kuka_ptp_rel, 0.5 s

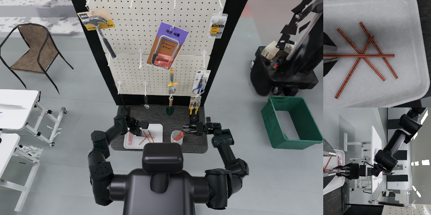R joints -20 -35 30 -66 -37 -15 79, 455 -151 228, 3 100 -9, 100 -3 0, 24. L joints -52 27 -81 -49 1 4 -58, 505 189 31, -4 -27 -96, -99 17 0, 14. Camera -160 -28 1394, 56 3 -83, 3 -100 -2

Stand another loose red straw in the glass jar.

R: GRIP(24.1)
L: PTP_REL {A1 0.30, A2 -1.66, A3 -0.18, A4 3.62, A5 -0.24, A6 -2.37, A7 0.57}
L: GRIP(0.0)
